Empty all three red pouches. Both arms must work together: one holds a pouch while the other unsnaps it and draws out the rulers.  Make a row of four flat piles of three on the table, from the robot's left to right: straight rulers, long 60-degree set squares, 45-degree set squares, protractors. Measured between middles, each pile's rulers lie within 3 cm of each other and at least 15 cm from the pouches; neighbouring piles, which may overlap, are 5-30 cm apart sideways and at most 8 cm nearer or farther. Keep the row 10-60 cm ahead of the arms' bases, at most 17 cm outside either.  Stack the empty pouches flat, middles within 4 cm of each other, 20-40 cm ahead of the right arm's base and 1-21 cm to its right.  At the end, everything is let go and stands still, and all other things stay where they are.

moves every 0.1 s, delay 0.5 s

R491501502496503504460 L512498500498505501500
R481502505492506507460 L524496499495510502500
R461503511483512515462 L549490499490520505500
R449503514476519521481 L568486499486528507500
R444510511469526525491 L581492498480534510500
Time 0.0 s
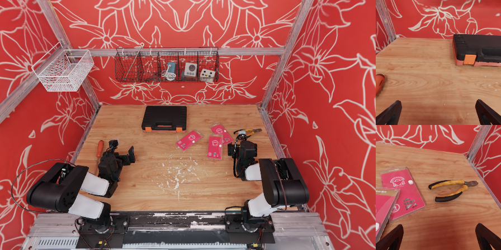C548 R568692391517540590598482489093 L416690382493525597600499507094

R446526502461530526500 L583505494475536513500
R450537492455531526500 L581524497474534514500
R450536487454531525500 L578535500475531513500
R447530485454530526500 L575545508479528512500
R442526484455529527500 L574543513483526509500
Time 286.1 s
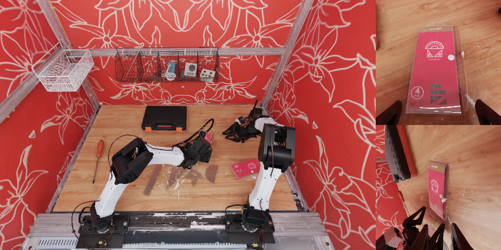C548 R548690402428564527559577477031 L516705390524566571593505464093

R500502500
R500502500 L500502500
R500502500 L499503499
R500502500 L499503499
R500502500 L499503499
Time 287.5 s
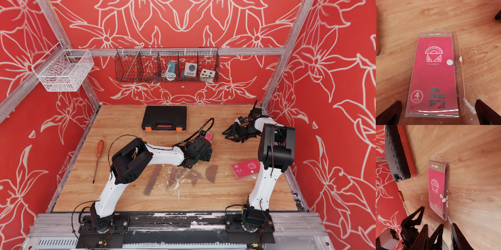C548 R548690402428564527560577477031 L517704391525564573593505464093

L501506498498502498500
L499508497
L498508497
L498509497
L498508497
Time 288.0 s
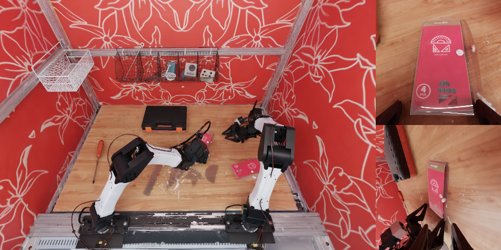C548 R548691402428564527559577477031 L513709391525565572593504464093

L498508497
L497508498
L498506498
L498504499
L499503499
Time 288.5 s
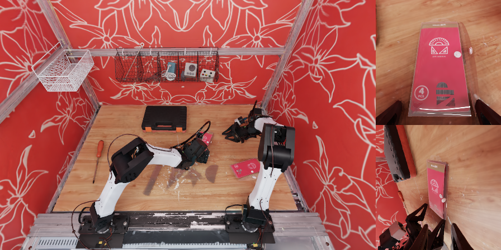C548 R548691402428564527559577477031 L514708391526565572593503463093

L499503499
L499503499
L499503499
L499503499
L499503499
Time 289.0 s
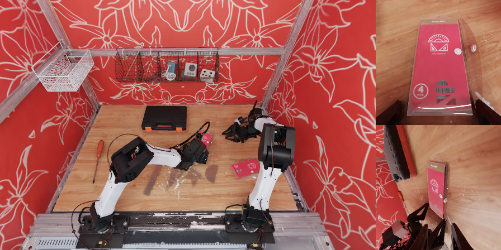C548 R548691402428564527559577477031 L514710391527565570593501462093

L499503499
L499502499
L499502499
L499502499
L499502499500500501488
L499502499500500501488
L499502499500500501493
hold
L500500500500500500488
L500500500500500500488
L500500500500500500490
R500499500 L500500500500500500490
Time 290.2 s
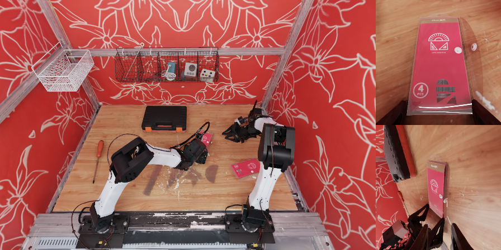C548 R548691402428564527560577477031 L513710390527566570593502462082

R499493500 L499494500500500500460
R498487500 L498488500500500500460
R486475498499503499500 L489475499500502500460
R474462498499505497500 L479463498499504499490
R455448496498509495500 L465451497498508497490
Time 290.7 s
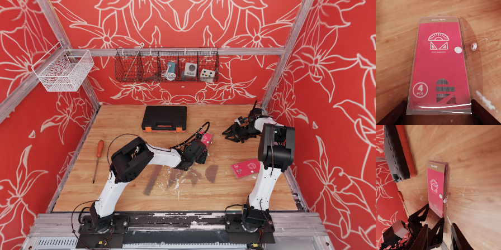C548 R548691402428564527560577477031 L513710390527566570593502462080

R443437495499512494500 L459439500499511494490
R440436495498516493500 L459433501500513491490
R442440496496519493500 L462432499501515490490
R446443500496521493500 L464436495500517491490
R447443499495522493500 L464440492499518492490
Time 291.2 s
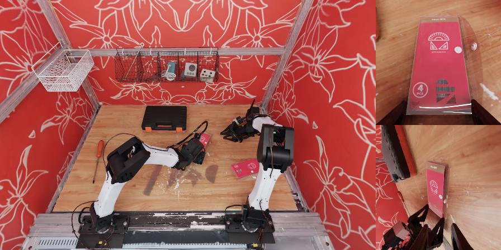C548 R543688401430566525561575474031 L508708389527569568592503460080

R449443496495523493500 L463443491499519493490
R450445495495523493500 L462444489499519493490
R458466499493521493500 L470453488499517494490
R467489502491519493500 L479460487499516494490
R481513507491516493500 L494468489501513495490
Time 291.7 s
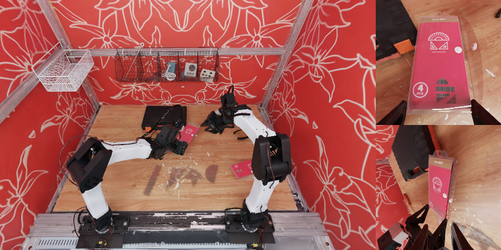C548 R516668398439574530566568466031 L487688389538569561587495451080

R489523511494512495500 L503472493503510494490
R495518511497509497500 L508472496505508494490
R495509510500507499500 L508471501506505494490
R495500507502505501500 L507470503507504494490
R495494506503503502500 L506469505507503494490
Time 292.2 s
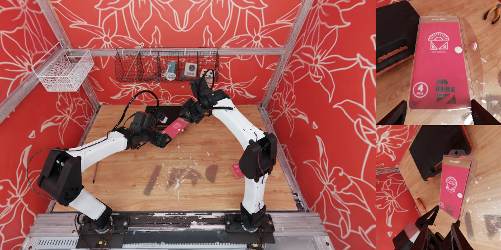C548 R492650397449578537564563455031 L470675388548571552580489441080

R497493505503503502500 L505472505507502494490
R497494504503503501500 L504481503505501496490
R498494503503503501500 L503492502503500498490
R498494503503502501500 L502499502
R498495502 L502500502
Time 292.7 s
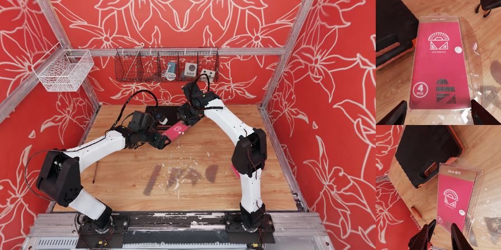C548 R490658400456583535563556447031 L471674385552572547576487436080

R499496501 L501501501
R500496500 L501502501
R500497499 L500502501
R501497499 L499503500
R501498499 L499503500
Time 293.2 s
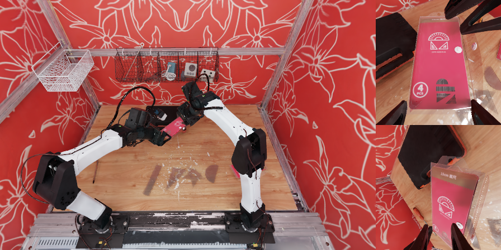C548 R489658401456582537562558447031 L472668386555567550575487435080

R501498499 L499503500
R500498499 L499503500
R500497499 L499503500
R500497499 L499503500
R500497499 L499503500
R500497499 L499503500
R500497499 L499503500
R502500499 L500503500
R503502499 L500503499
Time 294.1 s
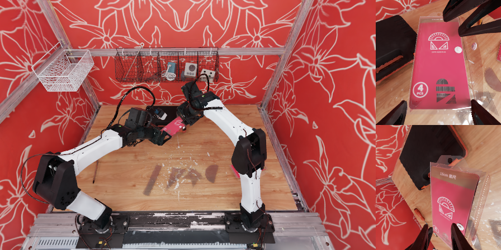C548 R489657401456581538562558447031 L472667387556566551575487435080

R505504497502500500500 L500503499
R506503497 L500503500
R507501497 L499503500
R508498498503500501500 L500503500
R508498499503500501500 L500502499
R508499498
R506499500
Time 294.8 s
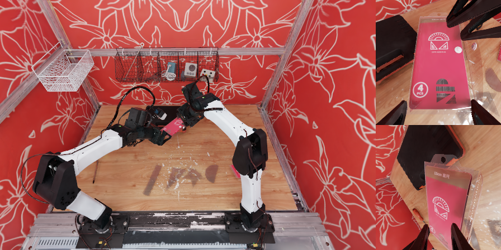C548 R490659400456582537562557446031 L472667387555566551575487435080

R505500501
R503499503
R503500503
R503499503
R503499503
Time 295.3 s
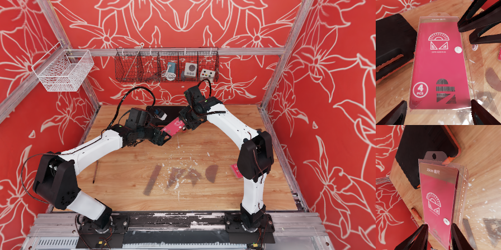C548 R492660397456581538561559447031 L471668387555566551575487435080

R503499503
R503499502
hold
hold
hold
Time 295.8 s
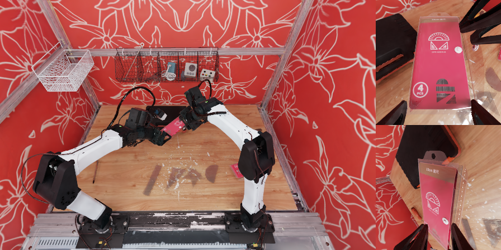C548 R492660397455581539561559448031 L471668387555566551575487435080

hold
R499500499500500500513
R499500500500500500513
R500500500500500500507
R499500499
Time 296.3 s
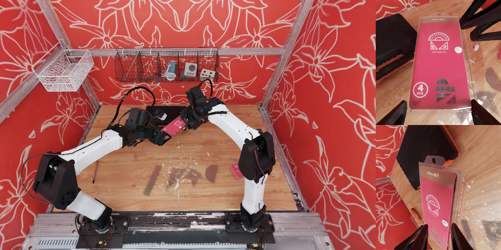C548 R493660398456580539562559448031 L471668387555566551575487435080

R499501499
hold
hold
hold
hold
